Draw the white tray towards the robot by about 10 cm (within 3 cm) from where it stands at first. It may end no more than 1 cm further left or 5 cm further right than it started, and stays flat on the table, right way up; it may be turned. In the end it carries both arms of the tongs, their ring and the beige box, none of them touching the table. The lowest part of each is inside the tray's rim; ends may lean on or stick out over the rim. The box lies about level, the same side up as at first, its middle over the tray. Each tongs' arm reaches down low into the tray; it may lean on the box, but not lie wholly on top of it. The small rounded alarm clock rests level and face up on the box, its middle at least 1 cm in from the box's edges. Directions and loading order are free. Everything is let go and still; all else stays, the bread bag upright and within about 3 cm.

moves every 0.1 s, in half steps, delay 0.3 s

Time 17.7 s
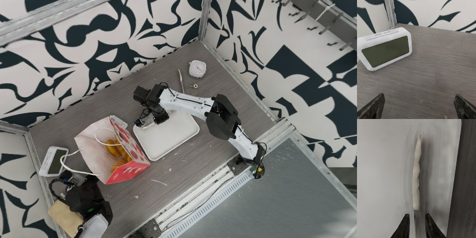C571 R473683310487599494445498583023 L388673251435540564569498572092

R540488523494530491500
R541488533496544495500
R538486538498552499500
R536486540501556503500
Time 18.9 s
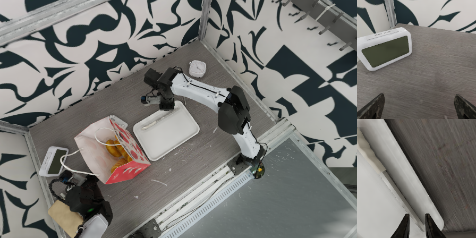C571 R484675325484599500499500600023 L388673251435540564569498572092

R530496554508562503500
R527494555510562504500
R527494558508562505500
R529494559508562505500
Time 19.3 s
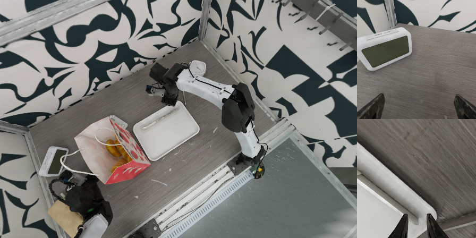C571 R488674333484599506526499596027 L388673251435540564569498572092

R530494557508562505500
R530492557510562504500
R529492556510560504500
R527492558510560504500
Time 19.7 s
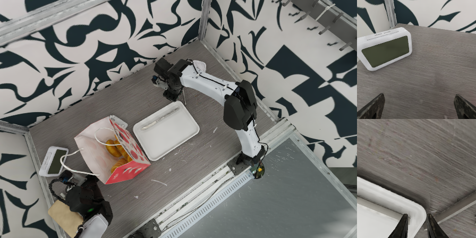C571 R493674340485598511553498585027 L388673251435540564569498572092

R525492561510562506500
R526492564511562505500
R529500563510562504505
R526504559508560503505
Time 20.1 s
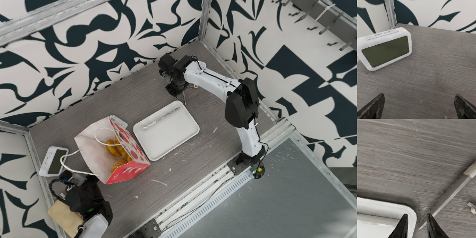C571 R497673347487598516574498568027 L388673251435540564569498572092

R522514544504546500500
R521524537502540497500
R523530531499536494500
R520530532500534493500
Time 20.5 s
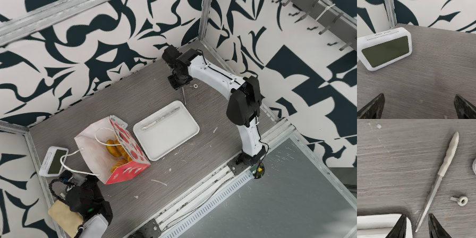C571 R500668355488596523589500546031 L388673251435540564569498572092

R521528527502530494500
R522526526502528494500
R520526524502526494500
R521526527502526494500
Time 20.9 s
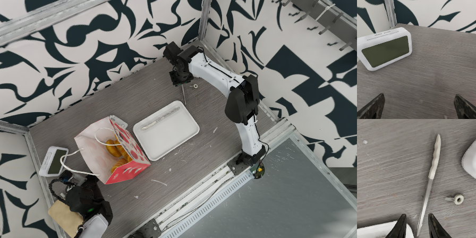C571 R502669358491597524594501533031 L388673251435540564569498572092

R516526524502522494500
R516528520502518494500
R514528519500516493500
R514528516501514491500
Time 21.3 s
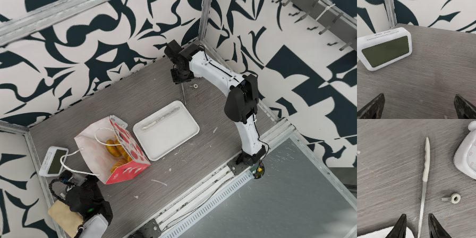C571 R503669360492596525597502524031 L388673251435540564569498572092

R512528515503510492500
R511528512501508491500
R512528510501506491500
R510528511503506492500
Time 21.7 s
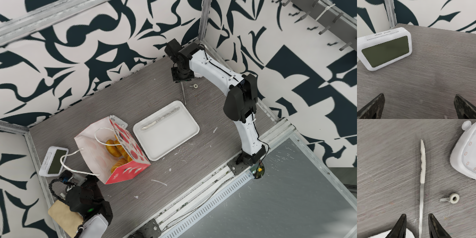C571 R504669361493597525598502520031 L388673251435540564569498572092

R510528511503506492500
R510528511503506492500
R510528511502506494500
R510528511502506494500
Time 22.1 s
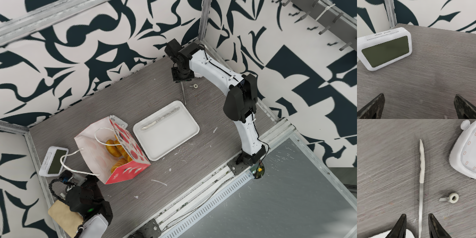C571 R504669361494597525598501519031 L388673251435540564569498572092

R510528511502506494500
R510528511502506494500
R510528511502506494500
R508528510502506494500
R506526509502504494500
R504516505
R502508504
R501504503
R499504502
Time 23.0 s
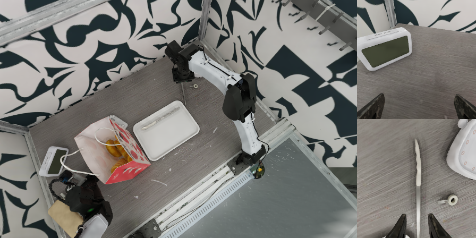C571 R505672362497597526598499517031 L388673251435540564569498572092

hold
hold
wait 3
R499510502
R498516506
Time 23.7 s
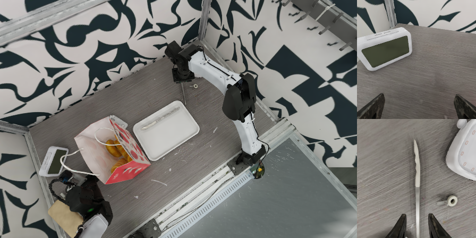C571 R505672363497596526599499517031 L388673251435540564569498572092

R498536511
R499554516
R500566514
R500568514
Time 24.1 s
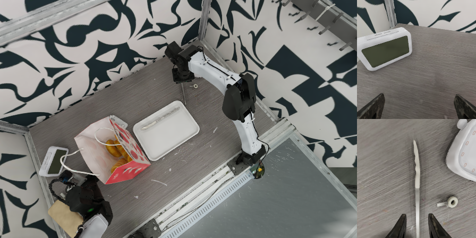C571 R505673363497596527599498517031 L388673251435540564569498572092

R497554512
R495540511
R493524512
R494516510
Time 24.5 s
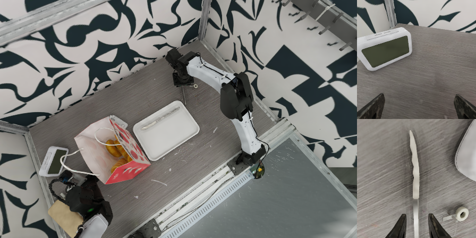C571 R506685364499597525599497516031 L388673251435540564569498572092

R496510510501498503495
R500508504500498500495
R501506503500498500490
R501506503500496500490
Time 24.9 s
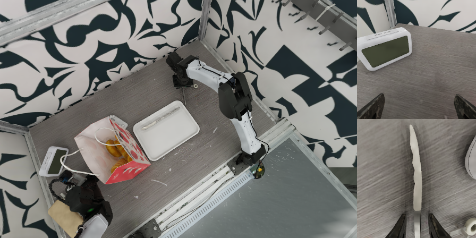C571 R505688365498596526599498516030 L388673251435540564569498572092

R502506501498498499490
R503506499498498499490
R503506499498498499492
R503506499498498499493
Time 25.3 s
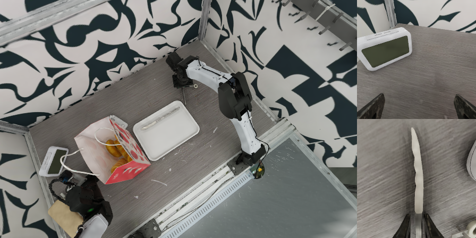C571 R505688365497596527599499516016 L388673251435540564569498572092

R503500499498498499495
R503492499498498499495
R503470499498498499495
R503448499498496499495
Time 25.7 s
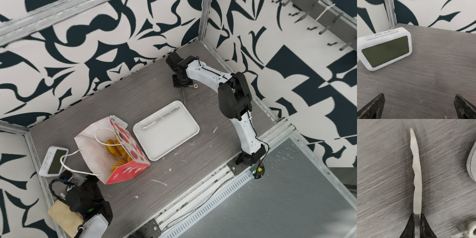C571 R505688365497596527599499516008 L388673251435540564569498572092

R503430499498496499505
R502422501
R504434498
R506446494
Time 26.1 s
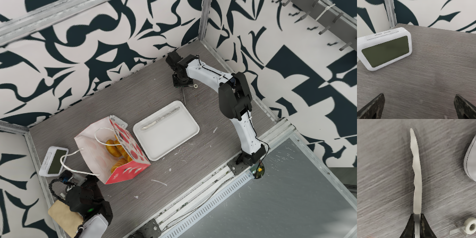C571 R505684365497596527599498516007 L388673251435540564569498572092

R506460494
R505468496
R503472499
R502474501
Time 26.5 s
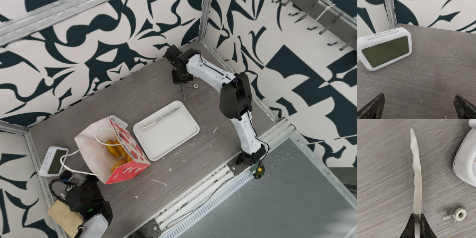C571 R505679365498597526599498516008 L388673251435540564569498572092

R501472503
R501472503
R501472503
R500472504
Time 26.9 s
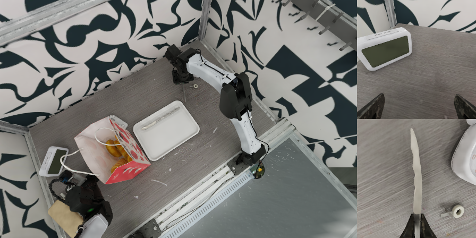C571 R505679365499597525599497516008 L388673251435540564569498572092

R498472503
R498472503
R498472503
R498474503
R498474503
R498476503
R499480502
R499480502
R499480502
R499480502
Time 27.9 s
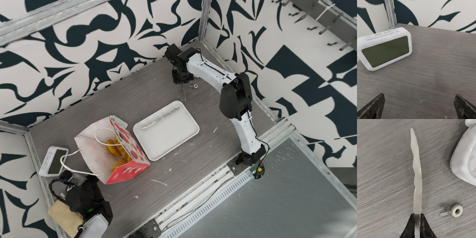C571 R505678365498597525599497517008 L388673251435540564569498572092

R499480502
R499480502
R499480502
R499482502
R500486500
R498486499
R497486501
R497486501
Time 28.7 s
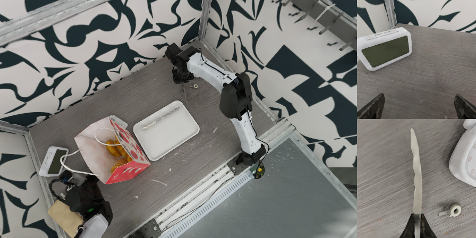C571 R506677365499597525598497517008 L388673251435540564569498572092

R496484495501496503500
R494484491501494503500
R488480481501482503500
R483476468501472503500
R476472452500460504500
R468466446503450507500
R456466442504444509500
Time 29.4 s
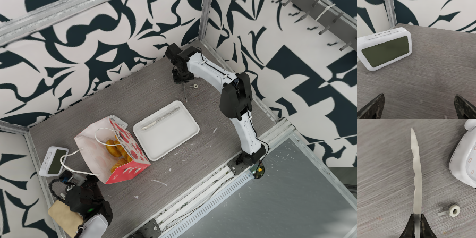C571 R506677364499597524597496523008 L388673251435540564569498572092

R453468440504440509500
R453474440504438509500
R455480441502438508500
R458484440502438508500
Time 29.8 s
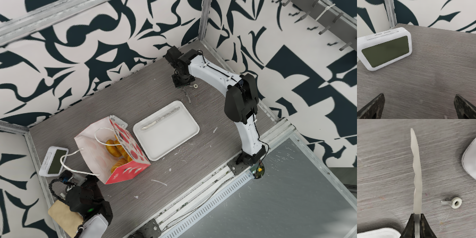C571 R503674356493597522589496545008 L388673251435540564569498572092

R456486439502438508500
R458488436502438508500
R456488434501438510500
R457490433501438510500
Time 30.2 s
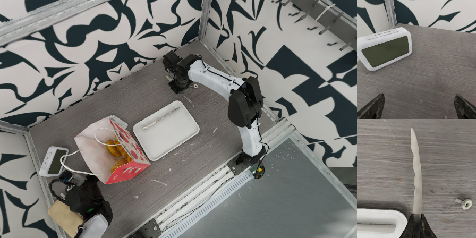C571 R499674347487597519573497568008 L388673251435540564569498572092

R457492433501438510500
R459492434501438510500
R460492432499438509500
R460492432499438509500
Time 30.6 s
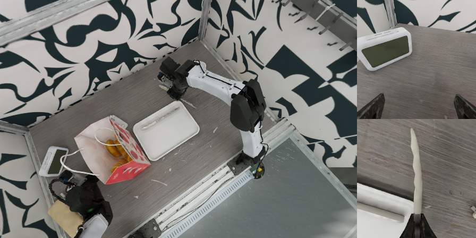C571 R495674338482597513550498586008 L388673251435540564569498572092

R462494429499438509500
R464494425497438508500
R464494425496438510500
R464494425496438510500
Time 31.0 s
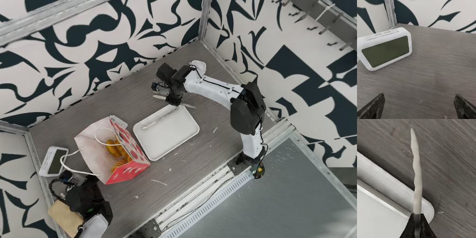C571 R490675330479597507524498597008 L388673251435540564569498572092

R468496423496438507500
R472498421494438506500
R473500419493438503500
R475502420493440503500
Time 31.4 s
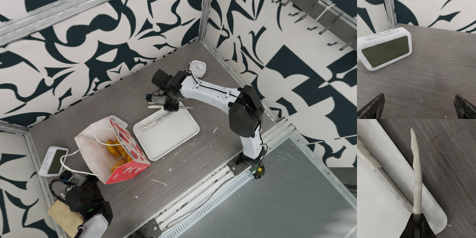C571 R485675322476597501495498600008 L388673251435540564569498572092

R474504422493440503500
R476512430492444502500
R480520435490448501500
R484546443489462498500
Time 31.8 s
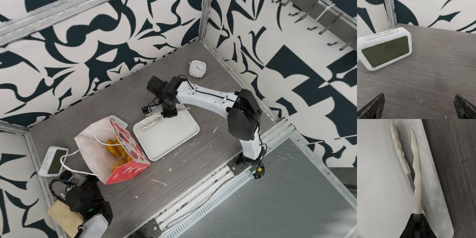C571 R481675312476597495467497594008 L388673251435540564569498572092

R489570446488472497500
R493580455488484497500
R496586465489490498500
R497570475491494499500
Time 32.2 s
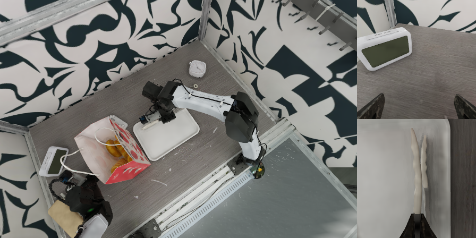C571 R478676307476597490449496586008 L388673251435540564569498572092

R495554478490496501500
R492538479492496502516
R495532478490496501516
R502532475489496498511 L500496496498500496500
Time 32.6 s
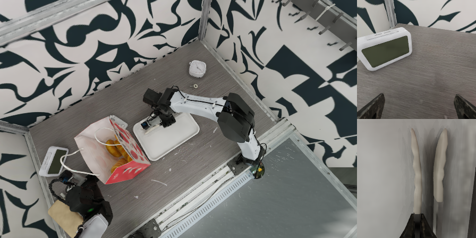C571 R478684305478597489446497584008 L388673251435540564569498572092

R505532473489496495500 L498492492496498495500
R505522473489496495500 L496480481490496486500
R505510473489496495500 L491468473487494480500
R509482475489496495500 L490458460479492470500
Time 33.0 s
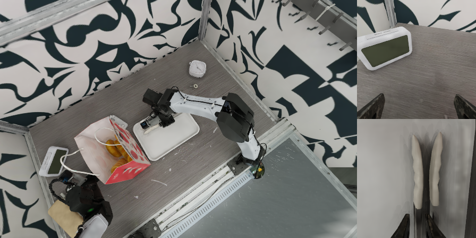C571 R477684306476596490446495584022 L388674250435542563569498572092

R512452481489496495500 L495466447471492460500
R525440502490502496500 L505486432461492449500
R540442518490506496500 L513502423456492442500
R562460537490512494500 L520520423458494443500
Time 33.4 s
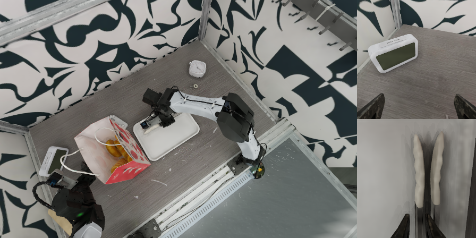C571 R477682305477597489446496584022 L384662247435548559566497575092

R566472549492516495500 L527524427462496448500
R564480552492516497500 L529524431466498453500
R544484528494510498500 L529520450474500462500
R543488525494508498507 L523516453476500466500
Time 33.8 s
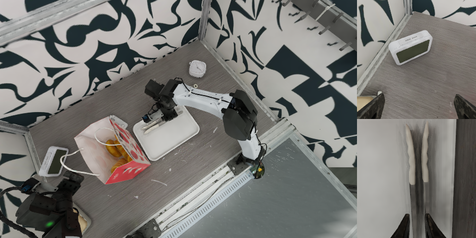C571 R484677313479597490451499587022 L382658237444568546560495580092

R548490528494510498507 L521514452476500466500
R557490541495512497500 L514508445475498465500
R550490534495512497500 L513506456480500471500
R551492535495512497500 L516508456479500470500
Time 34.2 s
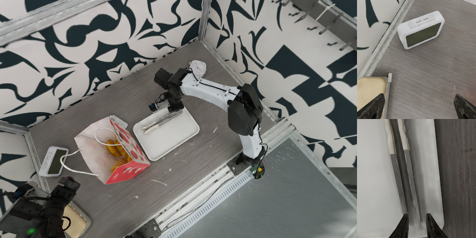C571 R490676322479597491458499591029 L383658230454581537557495582092

R550490537497512498500 L519512451478500467500
R555490547497514498500 L515510446476500466500
R545490538497510498500 L517508454480500471500
R544490542498512496506 L522510455480500468500
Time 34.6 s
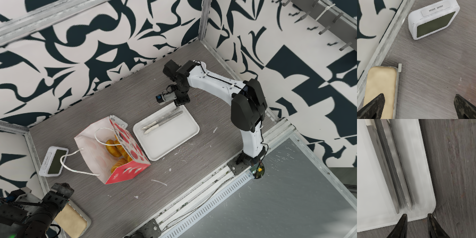C571 R499675331479598492466500594029 L382657223462588529554496584092

R545498541496512495506 L521510452479500466500
R553504548494514494500 L516506444478498464500
R547514534493510493500 L520506453482500469500
R552522538491512492500 L526506452480500468500
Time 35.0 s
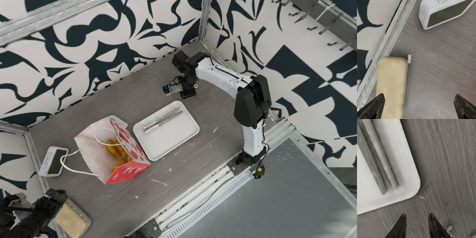C571 R506672341478597497474498597034 L381657217471593521551497586092

R550526534489510491500 L528508452478500467500
R546526536489512491500 L523506448478498467500
R540524530491510492500 L523506453480498471500
R537524521491508492500 L525506457482500472495
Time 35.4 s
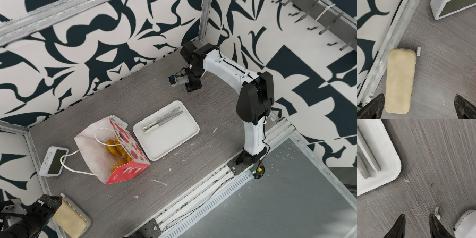C571 R513671350479598499482497598034 L380656211481597514549498587092

R529524511490506494500 L526504459483500475495
R525522509490506494500 L525504464484500476500
R522524507489504495500 L526504467485500479500
R519524503489504495500 L524504470485500479500
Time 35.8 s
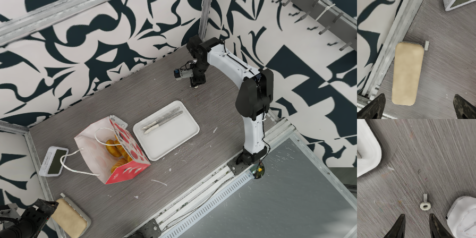C571 R519671357480598502488496599034 L379656207488599508548498588088

R517524499489504495500 L523504472487500480500
R515524498489502495505 L523504472488500481500
R513524499489502495505 L524504473488500481500
R514526500489504495500 L524504473488500481500
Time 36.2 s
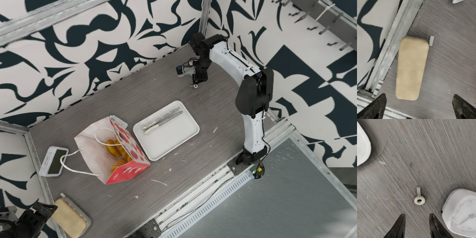C571 R522671361481598502491496600034 L379656205492600505547499588088

R511526493489502495500 L524504477489500484500
R509526489489502495500 L524504480491500485500
R506526487489500495500 L526504481491500485500
R503524488490500496500 L523504482491500485500
